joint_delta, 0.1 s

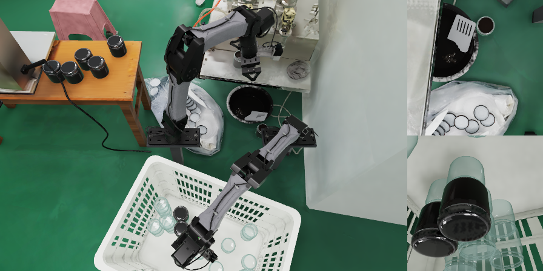R joints 137 163 135 -56 19 -94, -361 173 213, 16 29 -94, -77 63 7, 86. L joints -51 102 93 -69 10 39, 217 -76 481, -1 -26 -97, -100 0 1, 91. Camera -492 109 1302, 46 0 -89, 0 -100 0

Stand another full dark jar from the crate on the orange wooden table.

R494528497504526471501 L500500500500500500501
